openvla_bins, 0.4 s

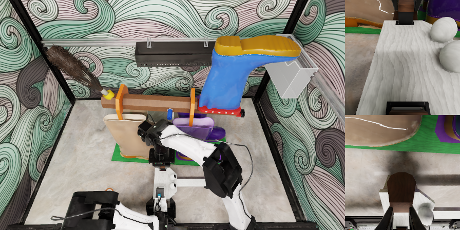R -42 220 840, 0 70 72, 100 1 -1, 22. L -44 350 827, 1 -35 94, 100 -1 -1, 67. Camera 888, -1 -64 -77

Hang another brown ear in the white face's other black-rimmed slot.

127 130 131 128 128 128 46 128 128 128 128 128 128 70
